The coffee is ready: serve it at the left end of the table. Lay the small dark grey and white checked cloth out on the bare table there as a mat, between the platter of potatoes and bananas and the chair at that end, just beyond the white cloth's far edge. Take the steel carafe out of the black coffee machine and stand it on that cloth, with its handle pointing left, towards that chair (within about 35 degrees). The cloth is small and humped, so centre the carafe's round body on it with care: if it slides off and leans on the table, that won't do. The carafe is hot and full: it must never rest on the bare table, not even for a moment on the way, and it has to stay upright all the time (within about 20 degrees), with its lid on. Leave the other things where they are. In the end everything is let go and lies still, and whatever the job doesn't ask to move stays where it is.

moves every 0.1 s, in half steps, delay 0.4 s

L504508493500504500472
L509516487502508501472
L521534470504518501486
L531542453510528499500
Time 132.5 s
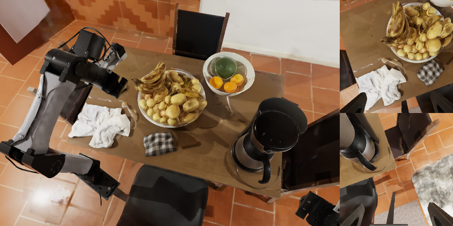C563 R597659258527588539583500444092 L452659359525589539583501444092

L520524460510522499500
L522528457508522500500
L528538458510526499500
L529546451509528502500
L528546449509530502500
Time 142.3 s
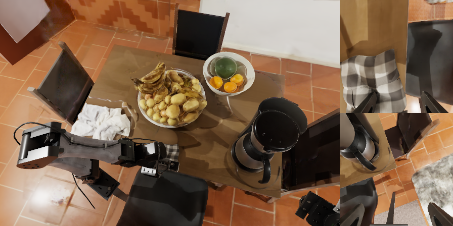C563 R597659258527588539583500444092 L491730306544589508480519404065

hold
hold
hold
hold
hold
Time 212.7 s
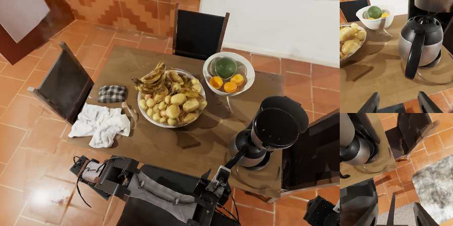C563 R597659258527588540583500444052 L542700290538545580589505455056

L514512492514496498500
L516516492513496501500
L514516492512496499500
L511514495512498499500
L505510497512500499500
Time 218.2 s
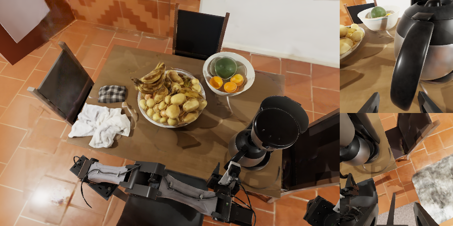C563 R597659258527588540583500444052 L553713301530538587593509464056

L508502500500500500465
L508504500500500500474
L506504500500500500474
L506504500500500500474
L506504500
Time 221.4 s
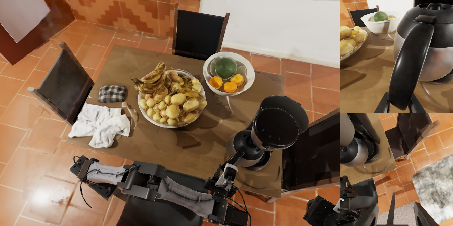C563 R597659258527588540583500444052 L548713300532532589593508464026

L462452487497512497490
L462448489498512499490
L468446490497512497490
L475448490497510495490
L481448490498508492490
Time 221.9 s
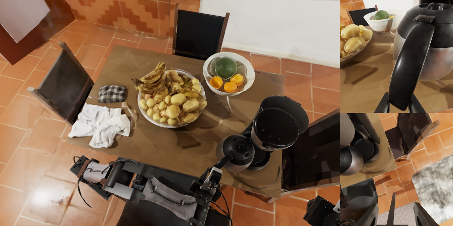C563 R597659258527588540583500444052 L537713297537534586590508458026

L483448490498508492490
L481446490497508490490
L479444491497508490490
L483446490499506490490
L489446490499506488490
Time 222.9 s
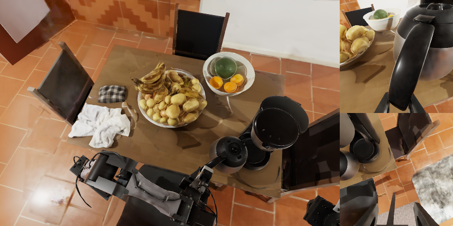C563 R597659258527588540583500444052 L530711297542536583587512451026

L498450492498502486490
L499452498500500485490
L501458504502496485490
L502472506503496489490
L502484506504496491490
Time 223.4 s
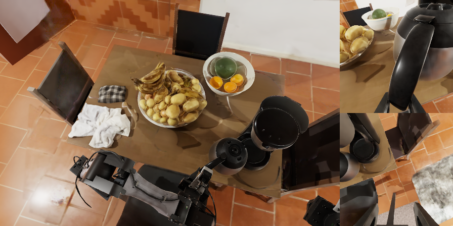C563 R597659258527588540583500444052 L529710295544538582585512449026

L501488504502496493490
L503490503502496493490
L502492501
L504494501
L504496499
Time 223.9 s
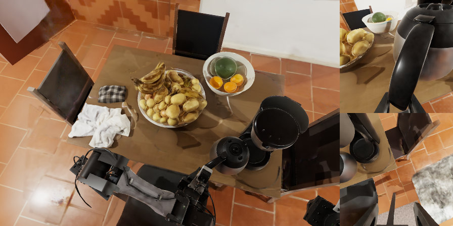C563 R597659258527588540583500444052 L529706296545536582586509449026

L504498499
L504498499
L506498498
L504500499
hold
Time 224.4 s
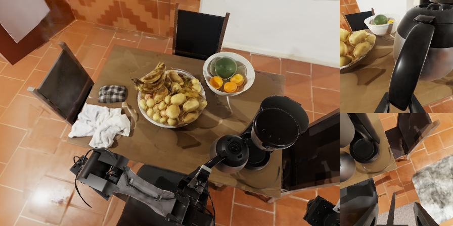C563 R597659258527588540583500444052 L529705296544534583587507451026

hold
hold
hold
hold
L491498506499502502490
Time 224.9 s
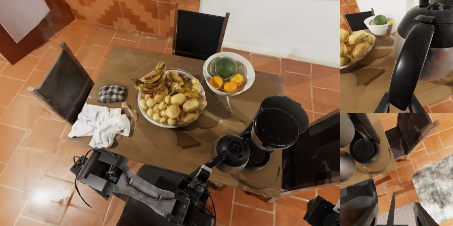C563 R597659258527588540583500444052 L530704296545534583587506451026

L485492512499504502490
L463478526499508504490
L440468540500512508490
L429462552501514512490
L428464556504516515490
L429474554503518518490
L451496533504516522490
L455502532502516522490
L451502535501518518490
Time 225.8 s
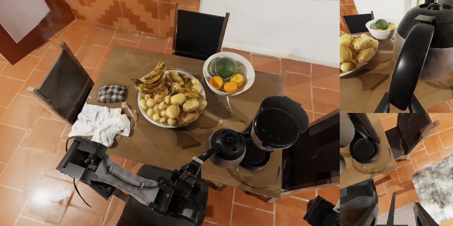C563 R597659258527588540583500444052 L519693304552532580584499446026

L440496547498520517490
L457496532500518515490
L462500530500520515490
L462508535498522517490
L450508546497524519490
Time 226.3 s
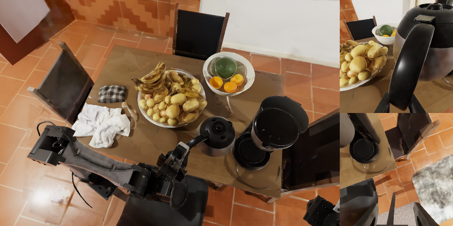C563 R597659258527588540583500444052 L509687312554533578581503442026

L468508527498522515490
L473510524497524513490
L474520527496528516490
L465516540496528516490
L481514522495528514490
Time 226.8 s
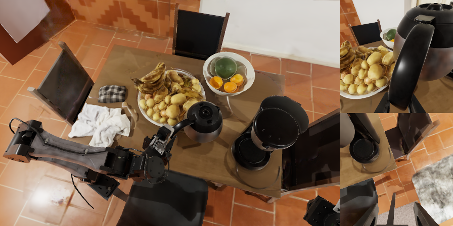C563 R597659258527588540583500444052 L498680323556531577580504440026

L486514518495532512490
L487518522493536514490
L477514531493536512490
L495514512494536508490
L499514504493540506490
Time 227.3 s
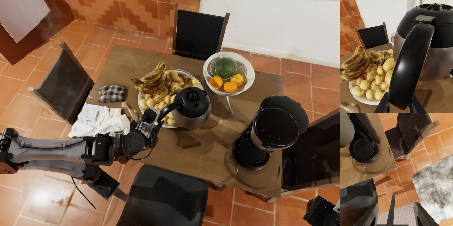C563 R597659258527588540583500444052 L489676334556532576579506439026

L494514508493542506490
L482508517493542506490
L500504500496540501490
L504500493496544499490
L497494497497546497490
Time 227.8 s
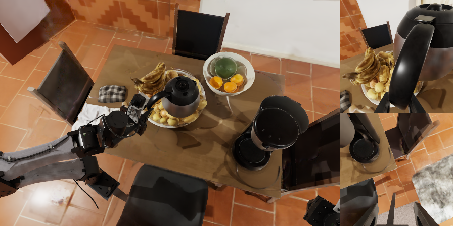C563 R597659258527588540583500444052 L476675348555537575578509438026

L479488507497544495490
L502480493500544492490
L509474485504548491490
L501472489503550489490
L480474501503546489490
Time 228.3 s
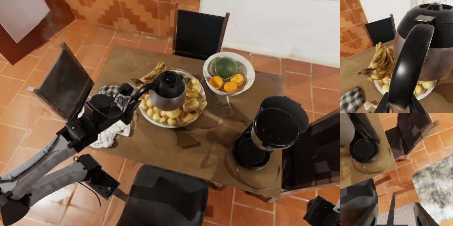C563 R597659258527588540583500444052 L462677357553543574578510438026

L500476492503546489490
L505476488505550488490
L498472492507550488490
L480470503509546485490
L499470496511544485490
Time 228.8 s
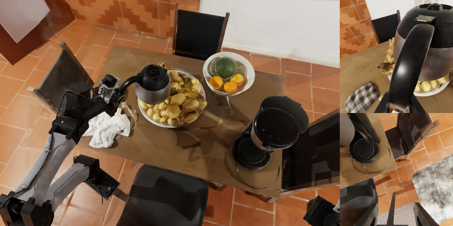C563 R597659258527588540583500444052 L451677363554544572577509437026

L503468495512548484490
L495466497512548482490
L478466510514544482490
L495464503518542481490
L495460505522544480490
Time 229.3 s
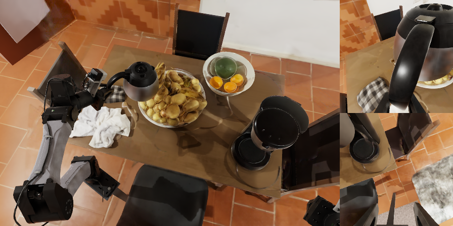C563 R597659258527588540583500444052 L440678367557547567574507433026

L488458509521542478490
L473460524523540476490
L492458517525536475490
L493460520528536474490
L480464526528532474490
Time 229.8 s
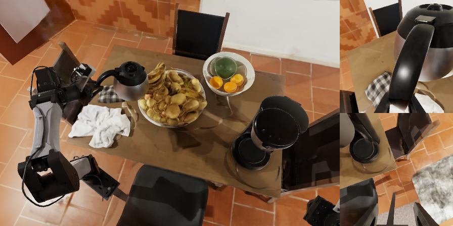C563 R597659258527588540583500444052 L428679372560552561570505428026

L464468538528528472490
L463472547530526472490
L464472551533524469490
L465472555535522468490
L465482557535518466490
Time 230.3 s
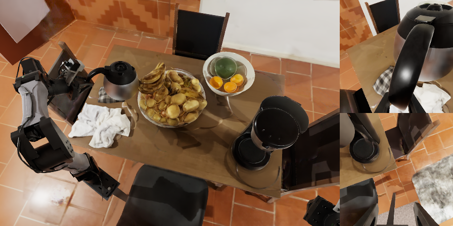C563 R597659258527588540583500444052 L416682377564555554563503422026

L466488559535514466490
L476486552532510465490
L482500548532506463490
L485512547530504463490
L496502540527500462490
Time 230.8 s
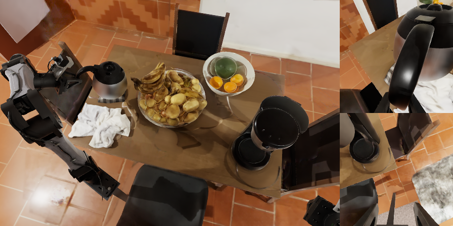C563 R597659258527588540583500444052 L403687385568556547554504416026

L503508534525498460490
L510506530525496460490
L513512528522496459490
L520506520518494456490
L524504512515494455490
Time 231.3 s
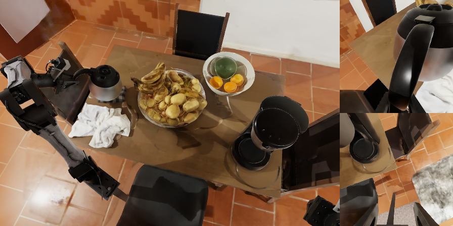C563 R597659258527588540583500444052 L396697390570556545549509413026

L525502510515494453490
L525502510513494453490
L527502509512496451490
L527496509512496451490
L527490509515494453490
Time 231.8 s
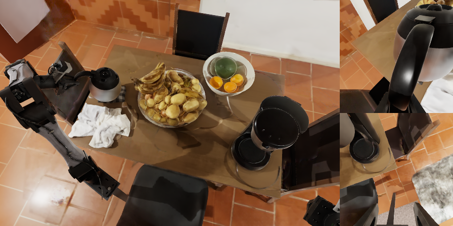C563 R597659258527588540583500444052 L395703393568556547548513413026

L527488509515494455490
L527490508513494455490
L526494506513494455490
L526492506511494456490
L526492504509496456490
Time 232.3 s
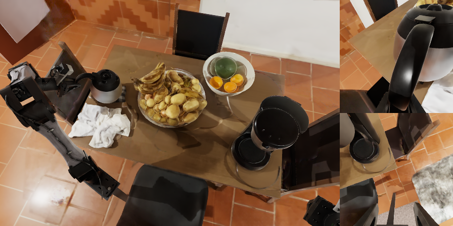C563 R597659258527588540583500444052 L395707393570555546549511413026

L526490504509496456490
L524488506512494458490
L522486505512494460490
L524486504510496460490
L522482505511496462490
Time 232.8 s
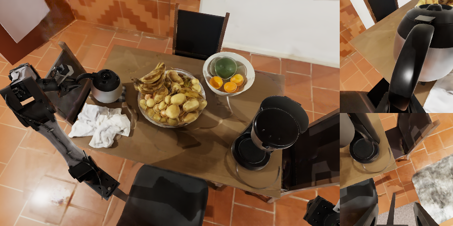C563 R597659258527588540583500444052 L395707394570553547549512414026

L519476508512496468490
L517468510514496474490
L511464512515496478490
L510462514515496479490
L509464512514496482490
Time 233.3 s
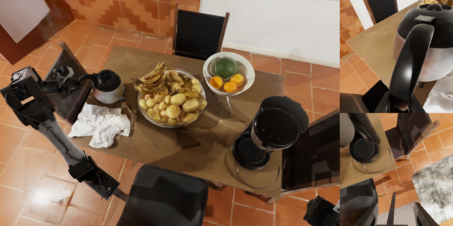C563 R597659258527588540583500444052 L396710393574548547550506414026

L507470511512498484490
L504474509509498487490
L504480507508498492490
L500486506507498496490
L499492504
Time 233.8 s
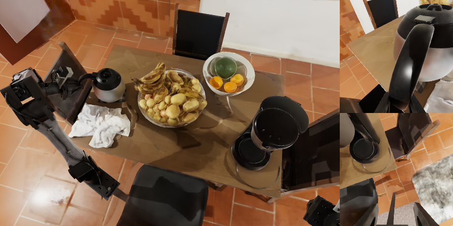C563 R597659258527588540583500444052 L397708393576543549551506414026

L501496502
hold
hold
hold
hold
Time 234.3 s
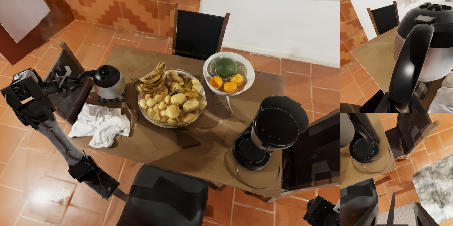C563 R597659258527588540583500444052 L398706394577537551552508415026

hold
hold
hold
L498502499498502501490
L495508497
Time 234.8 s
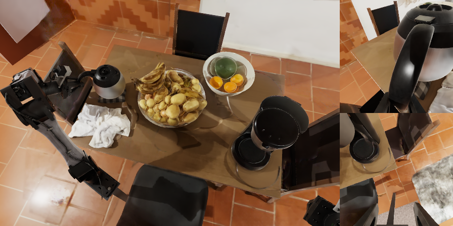C563 R597659258527588540583500444052 L398706394577537551553507415026

L487520497
L479532499501502502490
L482532501
L485532504
L487528505
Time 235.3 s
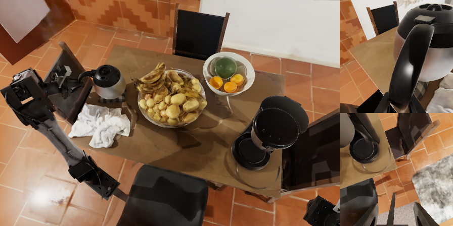C563 R597659258527588540583500444052 L398707393578537551553504415026

L489522507
L489526507
L489526507
L491526506
L493530504
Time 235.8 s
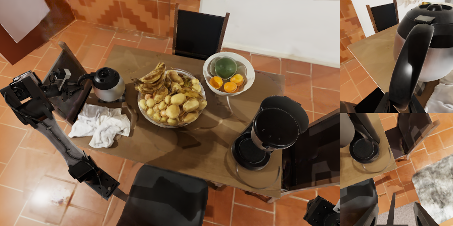C563 R597659258527588540583500444052 L397711392578537550553503415026

L492532502
L494530502
L496530499
L496528499
L498526499
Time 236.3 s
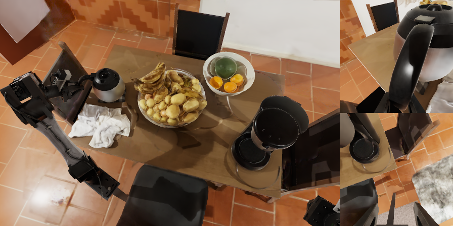C563 R597659258527588540583500444052 L396712393578537551553505415026

L498526499
L497526497
L497524497
L499524496
L499522496
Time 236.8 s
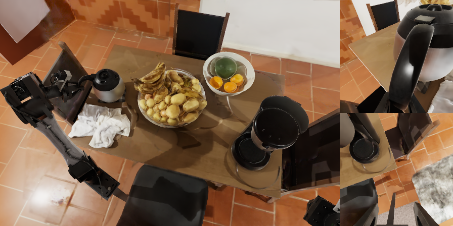C563 R597659258527588540583500443052 L396713394578537551553506415026

L497522497
L499520496
L499520496
L500520494493500498490
L502518493493500498490
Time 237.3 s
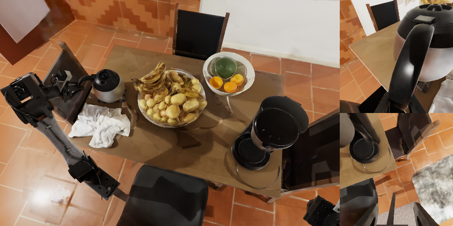C563 R597659258527588540583500443052 L396714394578537551552508415026

L502518493493500498490
L502518493493498498490
L502518493493500498490
L504516491493500498490
L502514491493500498490
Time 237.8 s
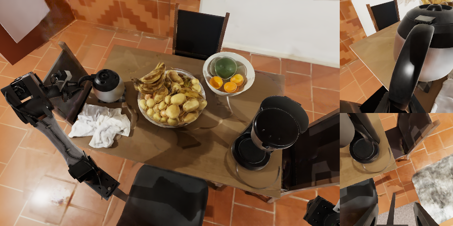C563 R597659258527588540583500443052 L395714395578537551552508415026

L502514491493500498490
L502514493495500497490
L502514493
L501512496
L501510496
L501510496
L501510496
L501508496
L501506496
L501504496
L501504496
L501504496
L501504496
L501504498
L501502498
L501502498
L501502498
L501504498
L501502498
L501504498498498499537
L499502498498498499537
L501504496498500499529
L501504498
hold
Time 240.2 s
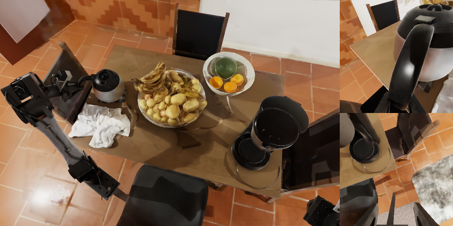C563 R597659258527588540583500443052 L395714395577537551552509415033

hold
hold
hold
hold
hold
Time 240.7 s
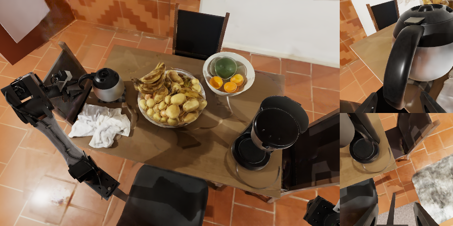C563 R597659258527588540583500443052 L395714395577537551552509415062

hold
L495496497498498501500
L492492494
L480480487500492500500
L471468483501488502500
L461450477503482503500
L454428475503476503500
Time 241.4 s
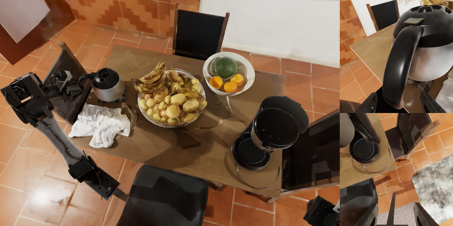C563 R597659258527588540583500443052 L395714394577537551552508415062

L449402478506470507500
L447376485511468512500
L452368500519474518500
L459360517527482526500
L471364530534492535500
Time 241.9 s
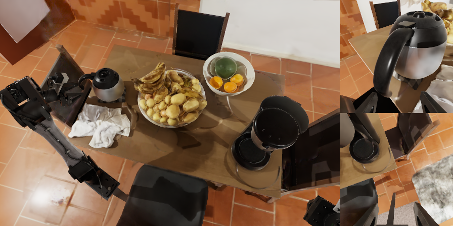C563 R597659258527588540583500443052 L393712385575537556562492422062

L480366540539500539500
L481368544542504543500
L481372544543504545500
L479372545545504546500
L481372544545504544500
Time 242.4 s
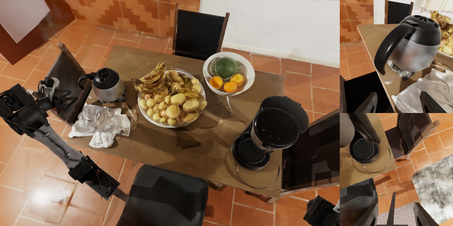C563 R597659258527588540583500443052 L390710380571537561570478432062

L483376538542504541500
L486390533536504534500
L490408525528504528500
L494430516520502520500
L498454507514502513500
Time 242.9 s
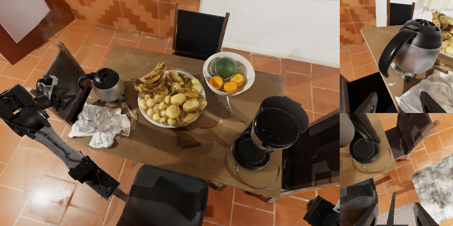C563 R597659258527588540583500443052 L388706382568538563572487431062

L499474502508500506500
L501488502
L500494500
L502496499
hold
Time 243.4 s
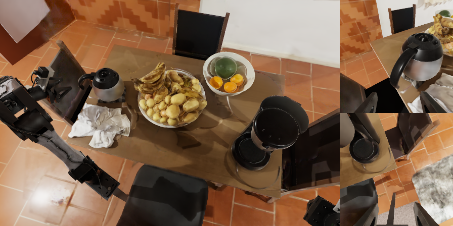C563 R597659258527588540583500443052 L387695385564538567571503430062

hold
hold
hold
hold
hold
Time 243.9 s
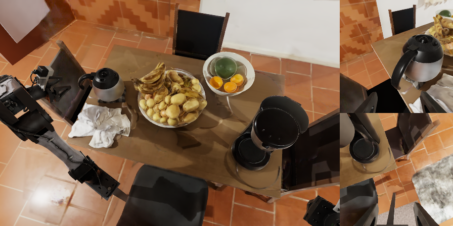C563 R597659258527588540583500443052 L387694385564537567571504430062

hold
hold
hold
hold
hold
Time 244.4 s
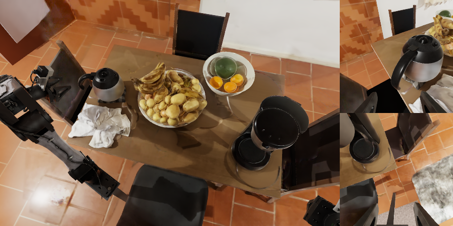C563 R597659258527588540583500443052 L387694385564537567571504430062

hold
hold
hold
hold
hold
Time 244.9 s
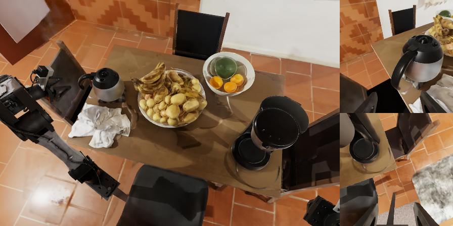C563 R597659258527588540583500443052 L387694385564537567571504430062

done
